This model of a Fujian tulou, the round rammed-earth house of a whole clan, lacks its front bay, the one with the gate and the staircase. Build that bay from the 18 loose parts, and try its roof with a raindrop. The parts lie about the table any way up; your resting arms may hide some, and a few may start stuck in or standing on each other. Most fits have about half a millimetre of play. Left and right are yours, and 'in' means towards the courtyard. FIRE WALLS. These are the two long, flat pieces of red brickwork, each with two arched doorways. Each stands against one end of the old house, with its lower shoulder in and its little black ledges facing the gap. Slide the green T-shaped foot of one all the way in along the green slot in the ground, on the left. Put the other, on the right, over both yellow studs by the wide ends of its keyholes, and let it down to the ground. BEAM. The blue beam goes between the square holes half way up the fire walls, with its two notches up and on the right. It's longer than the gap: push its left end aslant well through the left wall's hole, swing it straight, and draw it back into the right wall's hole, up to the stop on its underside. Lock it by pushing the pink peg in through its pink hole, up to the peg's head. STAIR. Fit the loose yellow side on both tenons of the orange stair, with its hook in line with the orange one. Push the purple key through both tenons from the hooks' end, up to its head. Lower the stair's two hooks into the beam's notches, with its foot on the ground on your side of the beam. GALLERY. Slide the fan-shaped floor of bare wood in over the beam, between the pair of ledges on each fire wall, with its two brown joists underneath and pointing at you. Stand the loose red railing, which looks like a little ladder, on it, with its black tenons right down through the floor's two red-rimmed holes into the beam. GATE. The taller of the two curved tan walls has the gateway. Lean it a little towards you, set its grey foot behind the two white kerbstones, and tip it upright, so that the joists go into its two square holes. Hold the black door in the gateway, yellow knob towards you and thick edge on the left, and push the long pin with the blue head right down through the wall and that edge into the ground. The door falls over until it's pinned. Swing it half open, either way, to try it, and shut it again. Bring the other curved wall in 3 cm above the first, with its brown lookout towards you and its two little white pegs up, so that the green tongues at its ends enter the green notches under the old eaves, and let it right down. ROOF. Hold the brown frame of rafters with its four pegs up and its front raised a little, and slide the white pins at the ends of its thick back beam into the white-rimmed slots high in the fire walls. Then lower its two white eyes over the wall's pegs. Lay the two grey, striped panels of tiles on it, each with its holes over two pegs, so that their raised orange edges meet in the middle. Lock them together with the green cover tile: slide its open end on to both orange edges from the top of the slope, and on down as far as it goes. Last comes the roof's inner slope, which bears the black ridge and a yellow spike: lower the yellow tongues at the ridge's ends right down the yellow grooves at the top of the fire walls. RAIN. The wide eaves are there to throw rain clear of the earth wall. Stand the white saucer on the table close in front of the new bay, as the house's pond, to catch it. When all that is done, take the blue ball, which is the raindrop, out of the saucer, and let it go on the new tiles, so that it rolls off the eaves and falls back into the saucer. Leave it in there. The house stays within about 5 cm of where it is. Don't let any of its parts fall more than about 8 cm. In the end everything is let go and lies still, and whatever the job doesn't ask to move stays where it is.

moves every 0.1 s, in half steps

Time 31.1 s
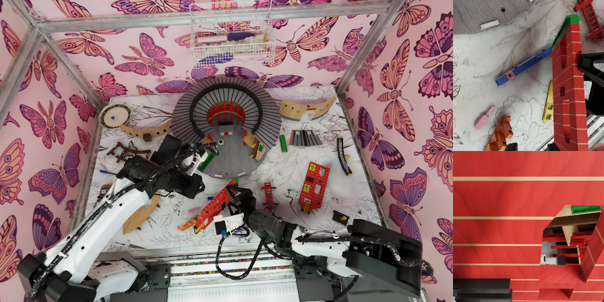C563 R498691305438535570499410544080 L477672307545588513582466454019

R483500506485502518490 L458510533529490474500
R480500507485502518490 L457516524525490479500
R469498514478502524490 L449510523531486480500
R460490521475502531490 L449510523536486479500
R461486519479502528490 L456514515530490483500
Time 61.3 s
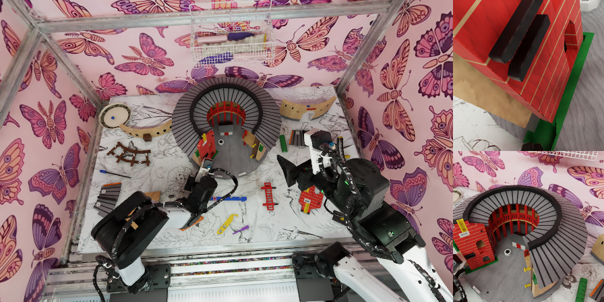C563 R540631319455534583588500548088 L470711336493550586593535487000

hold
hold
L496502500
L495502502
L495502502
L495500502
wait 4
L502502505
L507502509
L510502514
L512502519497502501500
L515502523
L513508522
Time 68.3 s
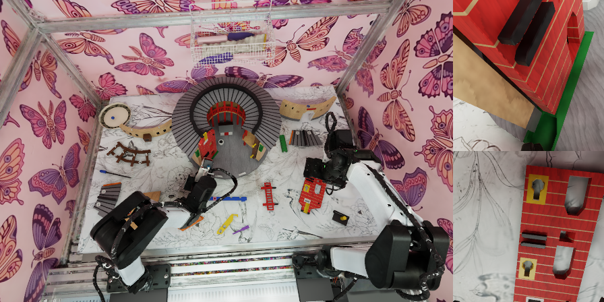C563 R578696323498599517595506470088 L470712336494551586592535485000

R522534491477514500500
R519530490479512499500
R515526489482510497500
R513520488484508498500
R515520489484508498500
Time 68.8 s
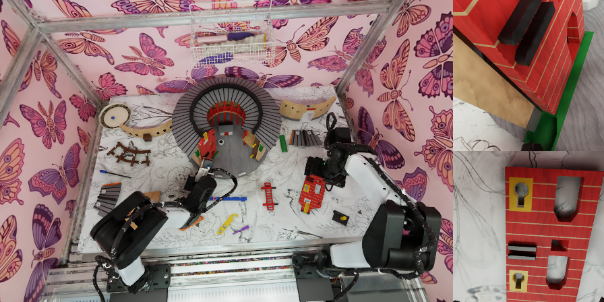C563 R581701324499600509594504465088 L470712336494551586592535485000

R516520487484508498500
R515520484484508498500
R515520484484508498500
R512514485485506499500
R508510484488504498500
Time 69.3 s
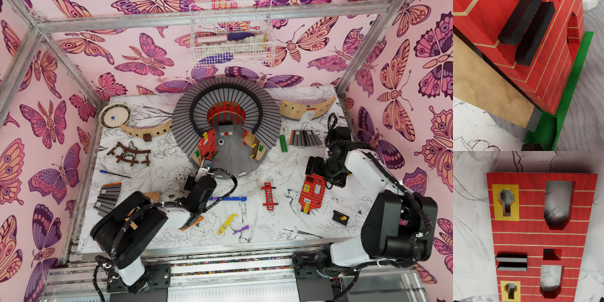C563 R583704324499600505592503462088 L470712336494551586592535485000

R504506482488504498500
R504504482490502498500
R503504482490502498500
R503506482490502498500
R504504484490502498500
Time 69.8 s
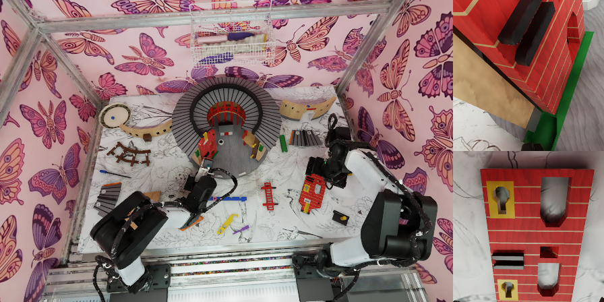C563 R583704323500600503592501461088 L470712336494551586592535485000

R502504488492502499500
R502502494
hold
hold
hold
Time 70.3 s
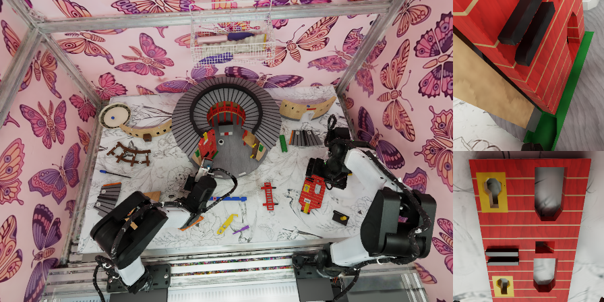C563 R583705322500600500592500460088 L470712336494551586592535485000

hold
R500514504504500501500
R501528509
R502542507
R498552499
R497542497
R496534500
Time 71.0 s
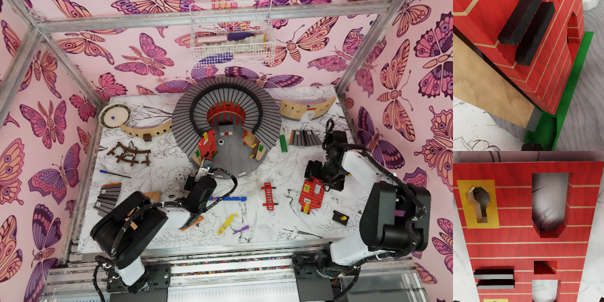C563 R584711322500600500592500460088 L470712336494551586592535485000

R497530503
R496528499
R497528497
R497526497500498500500
R497524497
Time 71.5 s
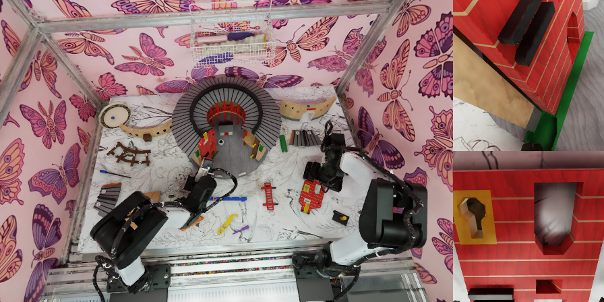C563 R584715323500600501592500460088 L470712336494551586592535485000

R495522496
R496522494
R496520494
R496518492
R496514494
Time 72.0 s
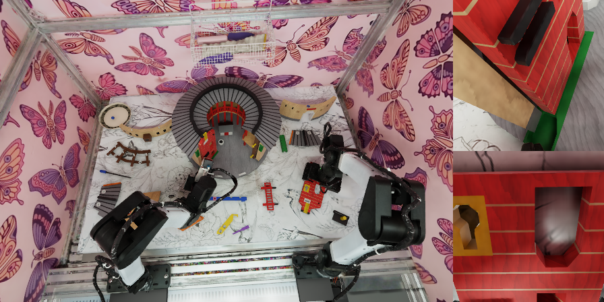C563 R584717323500600501592500460088 L470712336494551586592535485000

R498512495
R498512493
R496510492
R496510492
R498508495
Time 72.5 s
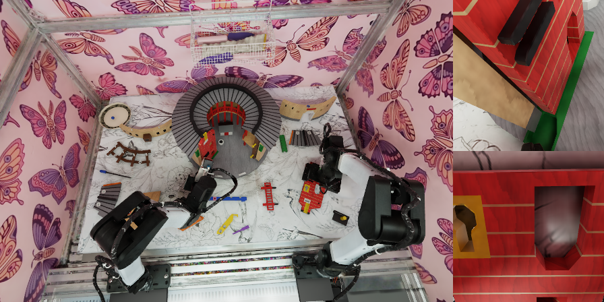C563 R584718323500600501592500460088 L470712336494551586592535485000

R500506496
R500506496
R498506495
R498506495
R498506495
R500506496
R500506496
R500506496
R500506494
R500500496
R500496496
R500496496
R501496498
R501496498
R499496497
R499496497
R499496497
R501496498
R501496498
R499496497
R499496497
R499496497
R501496498
R501496498499500502460
R500496500500500500460
R499496502502498501460
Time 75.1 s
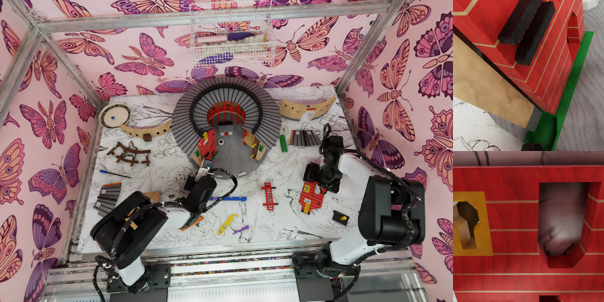C563 R584718322500600500592500460080 L470712336494551586592535485000

R499496502502498501460
R499496502502500501460
R498488499500500500490
R499478497
R500462500
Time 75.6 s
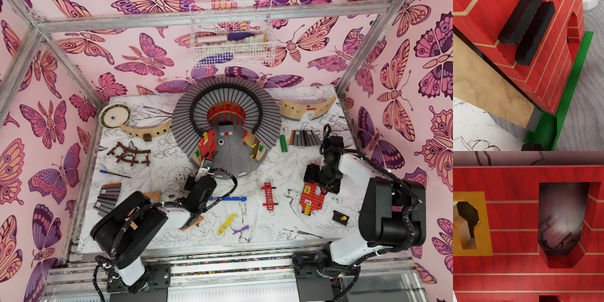C563 R583716320500600498592499460080 L470712336494551586592535485000

R502448507
R501440515
R501438520
R501456513
R502476507
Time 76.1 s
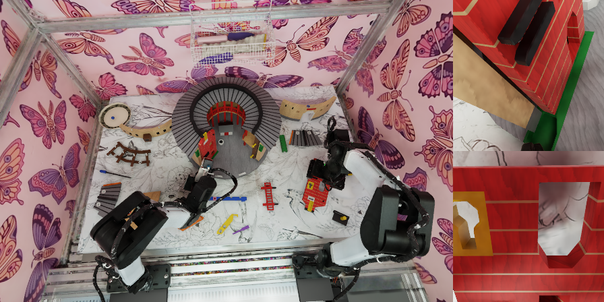C563 R584707322500600499592500460080 L470712336494551586592535485000

R501490503
R499492508
R500492513
R501492513506500500490
R501492513506502500490
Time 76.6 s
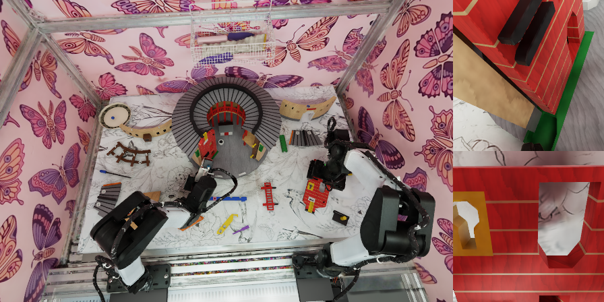C563 R584707321500600498592499460080 L470712336494551586592535485000

R500494511
R500496511
R500496511
R500498506
R499500504
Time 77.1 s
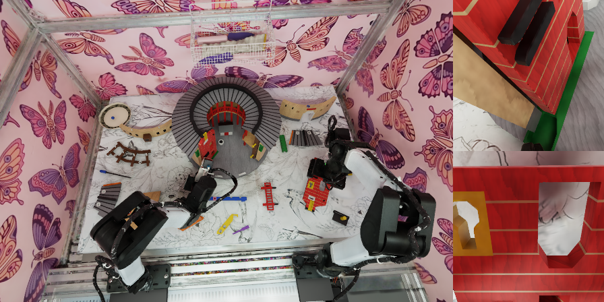C563 R584706322500600500592500460080 L470712336494551586592535485000

R499500502
hold
hold
hold
L499496491495498490500
L500492483489496479500
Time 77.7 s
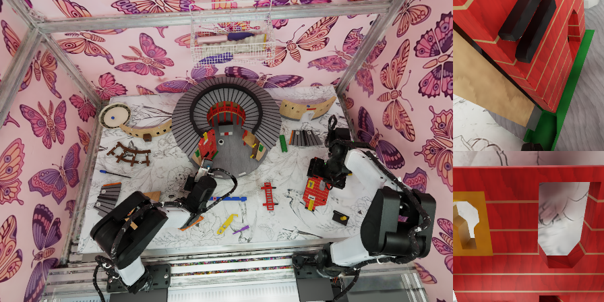C563 R584706322500600500592500460080 L470712336494552585593534486000

L500478478487496467500
L505466476489496462500
L501468475489498462540
L498480471487498465540
L497490469484498468540
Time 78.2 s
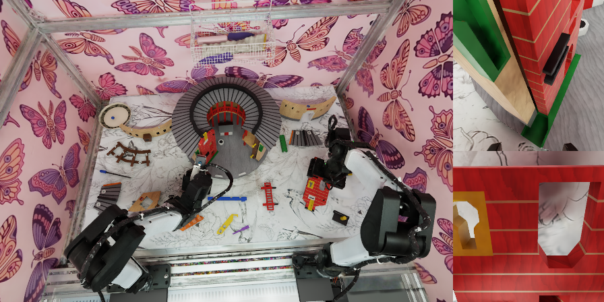C563 R584706322500600500592500460080 L471703333503554584598513488043

L499490470484498468540
R480488507509510504490 L499484468484498464540
R462476516518518504490 L499480463483498460526
R437456521528526511490 L500472460483496453510
R417448522535528515490 L501468458481496448500
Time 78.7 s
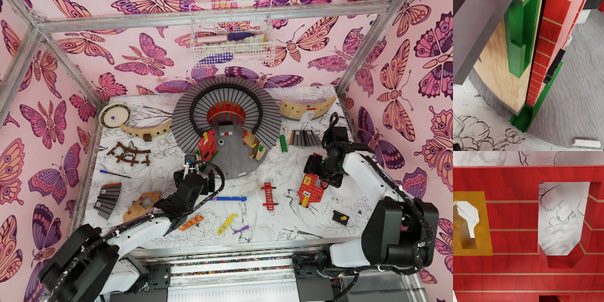C563 R578701325499599511589506454080 L472695329514556581599488491091

R413448515533530521490 L503468458480496450500
R415450509529528524490 L502472460482496452500
R431460508523526524490 L503484465482498461500
R426456504526524529490 L503482463481498459500
R416450501529524532490 L501474462481496454500
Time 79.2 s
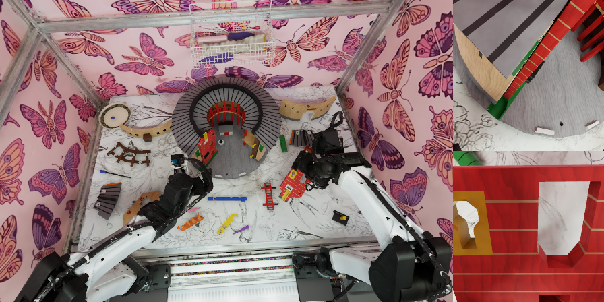C563 R563690325490595531580526446080 L472686325527555579592460497092

R404438498531522537490 L502462460481496448500
R401430501533522542490 L505458459482496444500
R404426511534524545490 L505460459481496444500
R406428518537526544490 L507464460480496445500
R410432530537524539490 L506470462480498450500
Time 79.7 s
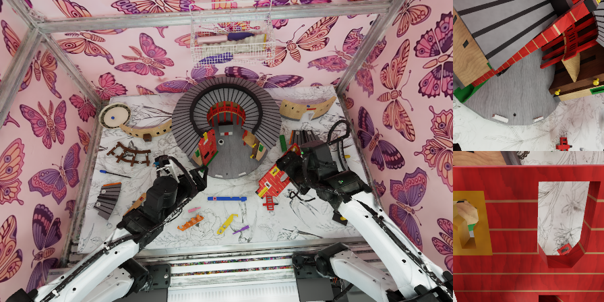C563 R543676322472582550565555447080 L472674320540548578573432504092

R418436542536524535490 L504474465483498455500
R432440551536524529490 L505478470483498460500
R433440554537524527490 L504478472484498462500
R428442554538524525490 L504478472484498462500
R427446554538524525490 L504474474487498461500
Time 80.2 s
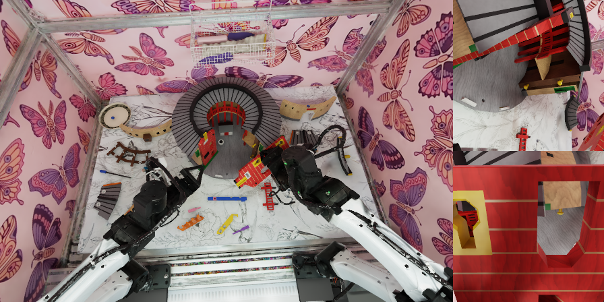C563 R528667326465567566551573453080 L472666316548542577553416512092

R423446550539526527490 L504468474489498460500
R422440548539526532490 L504466474489498460500
R428442544537526531490 L503472475488500463500
R427444535536526535490 L503474475487500461500
R424442525535526539490 L504472474487498461500
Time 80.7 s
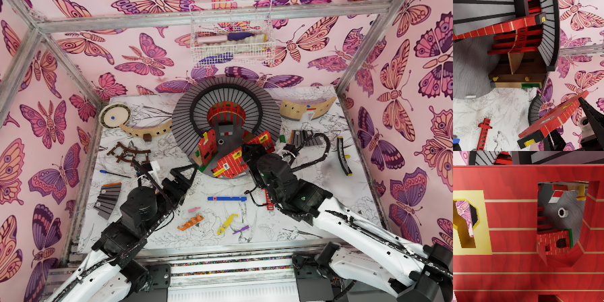C563 R512661329463550578536586463080 L472657312554532578531406517092

R434444518531524537490 L505474476490500464500
R434446510528524540490 L505472476491500467500
R437446504527524542490 L507474477492502469500
R444452502525520537490 L508480478495504474500
R450458496520516533490 L510482478496504477500
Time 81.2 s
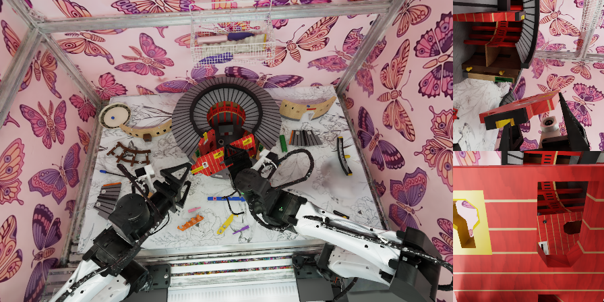C563 R498657326461534586518594471080 L471650309556523579512403520092

R461462496517514530490 L511484481496506482500
R460466492514512526490 L511488483496504482500
R466472494512510524490 L507488486497504484500
R472476496509510521490 L507492488500504489500
R477474500510508519490 L508498490500504494500
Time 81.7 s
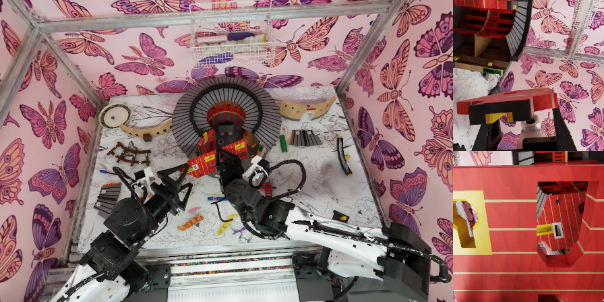C563 R492655323460527588508596474080 L471648307558520579503403522092

R479474499508508518490 L507500492501506496500
R479476499509508516490 L507502494
R477476498509506516490 L507502494
R477478498509506516490 L507502494
R479478499507506515490 L506500496
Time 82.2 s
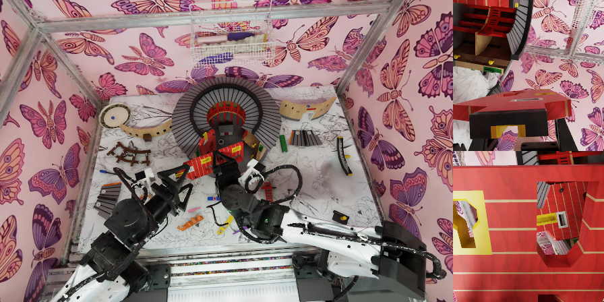C563 R489655321460524588503597476080 L472648307559520578503403522092

R484478503508506514490 L505498498
R489478507507506511490 L503496497
R491478507507506511490
R491480507505506508490
R491480507505504508490
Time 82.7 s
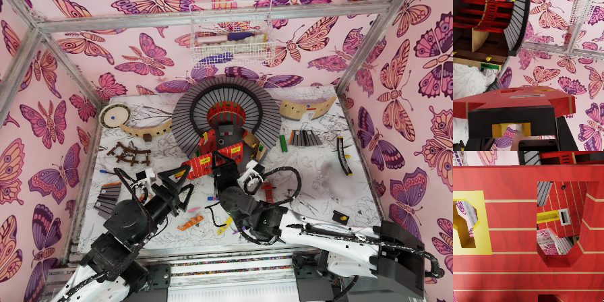C563 R489654321460522589501597476080 L472648306560518578502402521092

R491482507505504508490
R492486505505502508490
R495490502504502506490
R497492501
R500494500
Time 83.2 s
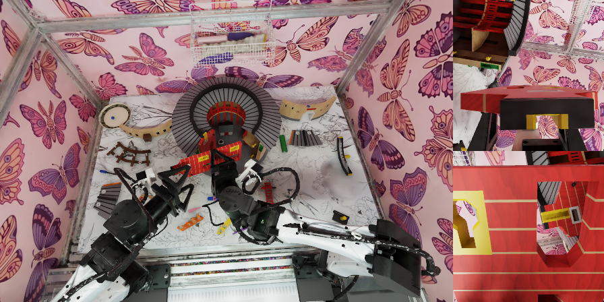C563 R487652321461519590497598478080 L472648306561518577502402521092

hold
hold
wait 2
L506502513
L514502525
L522502532
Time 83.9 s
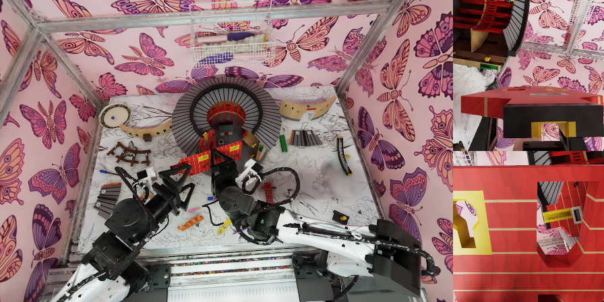C563 R487652321461518590497598479080 L473649308560519577503402522092

L523502534
L517488523505500498500
L514476520508498496500
L515472518508498496500
L514478520505500498500
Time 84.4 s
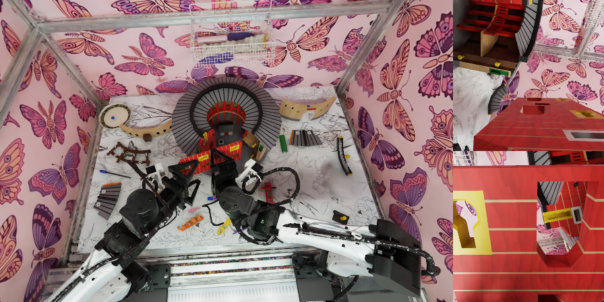C563 R487652321461518590497598479080 L477654312560523576505403525092

L514474520506500496500
L512470519508498496500
L510470519508498496500
R497500497 L506470517508496496500
R495500496 L504472518506496496500
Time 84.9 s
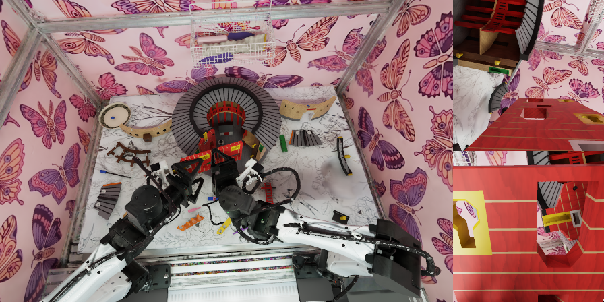C563 R488652322462518591497598479080 L479654314562523575506403525092

R495500496 L504472518506494496500
R495500496 L504474518506494496500
R497500497 L500474517505494498500
R497500497 L496474516505494498500
R497500497 L497474514505494498500
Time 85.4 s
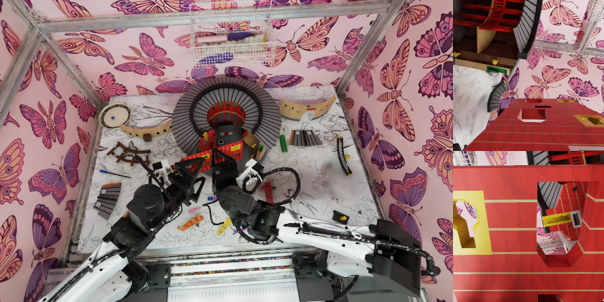C563 R488652322462518591497598479080 L480654314562522575505403524092

R497500497 L498474512505494498500
R497500497 L498474512505494498500
L496476511505494498500
L495484509503494499460
L496492505501496498460
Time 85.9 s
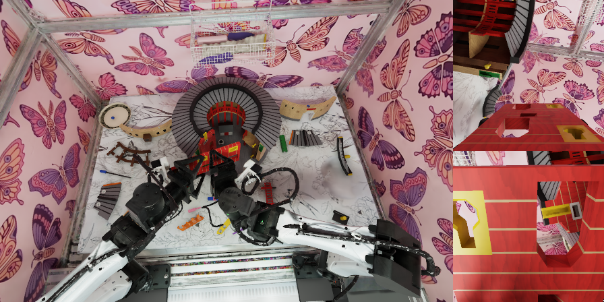C563 R487652321460518590497598479080 L480651316561520577505403522081

R506500507 L499498502501500498460
R506500507 L499498502501500498460
R506500507 L499498502501500498460
R506500507
R504500506
R503500503
hold
R502500501500502500514
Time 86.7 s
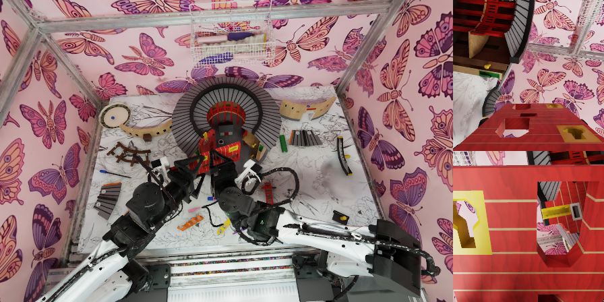C563 R487652321460518590497598479080 L480651316561520577504403522081

R502500501500502500508
R502500501500502500507
L504498495
L507500494
L507500494
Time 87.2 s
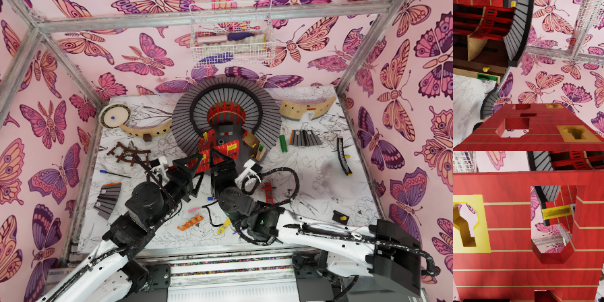C563 R487652321460518590497598479088 L479651317560520578503403522081

L504500495
L503502497
R505502491 L503502497
R508502484499500497500 L503502497
R514500475 L503502497
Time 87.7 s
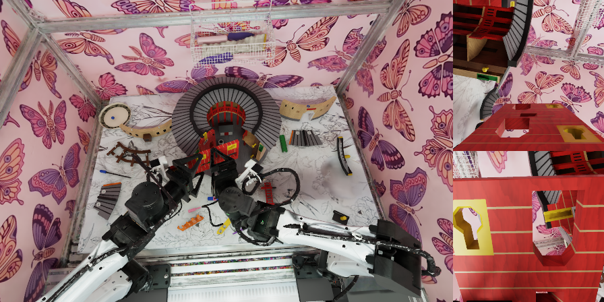C563 R488651321461518590496598479088 L479651317560520578503403522081

R516500468 L501502496
R515506471
R516516474498498495500
R515522478496498492500
R514524475496498492500
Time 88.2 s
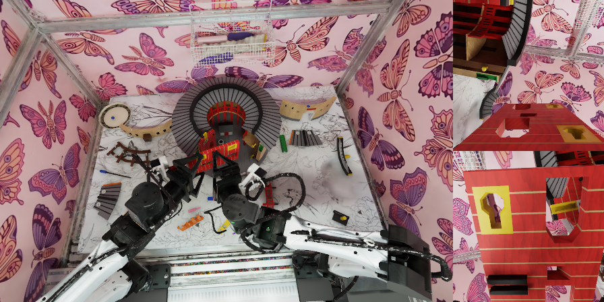C563 R489648316460516590495598480088 L479650317560519578503402522081

R514520475496498492500
R514520475496498492500
R515522478496500492500
R511522483496500492500 L500504500
R511526487496500492500 L500506500
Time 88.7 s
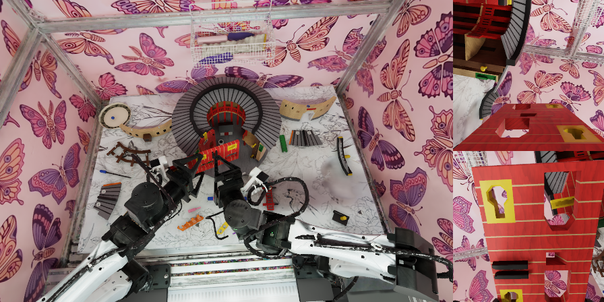C563 R490647313460516590494598480088 L479650316560519578503402521081

R510526491496500492500 L500506500
R507524492496498492500 L500506500
R507522492496498492500 L500504500
R505522491498498493500 L500504500
R505520493498498493500
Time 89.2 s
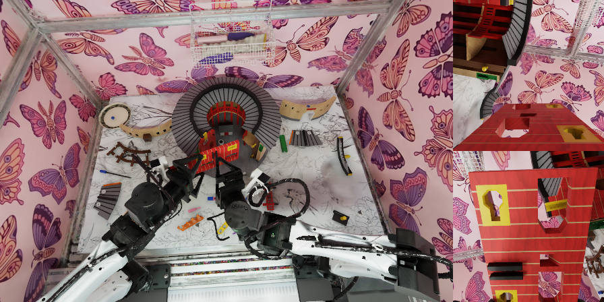C563 R491649313461518590496598479088 L479650316560519578503402522081

R501514496
R501504498
hold
hold
hold
R511510504504502489500
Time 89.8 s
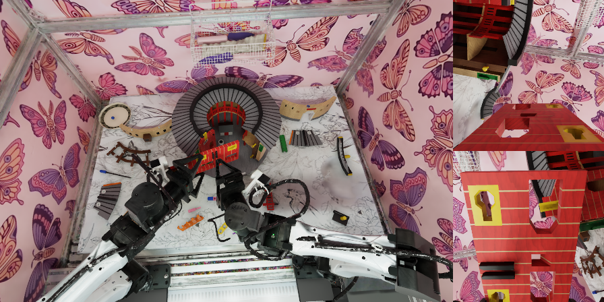C563 R491650312461519590498598479088 L479651316560520578503403522081

R522522508509506476500
R536540511514508463500
R542548514517512455500
R546552515518512453500
R546548515519512454500
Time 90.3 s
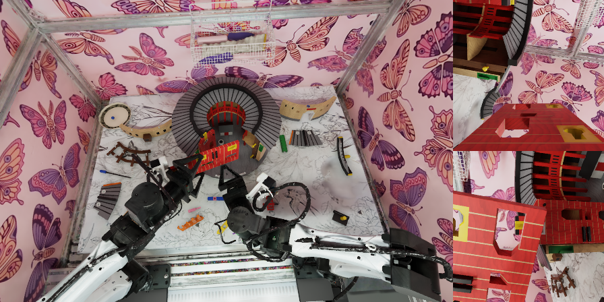C563 R498660312468522592521596485088 L479651316560520578503403522081

R547552518520514452500
R547554518519514449500
R546556519519514449500
R546556519519514449500
R547554518520514452500 L508506496501508513490
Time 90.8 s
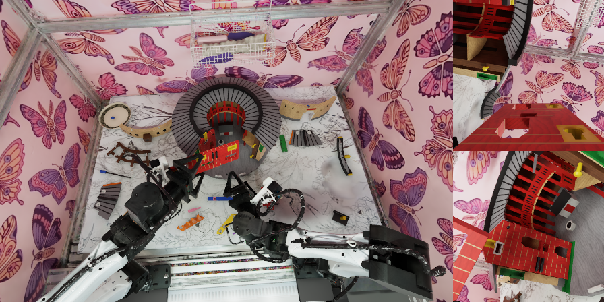C563 R507673314480521596551586492088 L479651316560520578504403522081

R545552517520516452500 L515510493504516525490
R545550517519514454500 L525508490506524534490
R545548517519514456500 L529492490511530538490
R544548514515512461500 L534474489515532540490
R539546510513512464500 L535470487517534540490
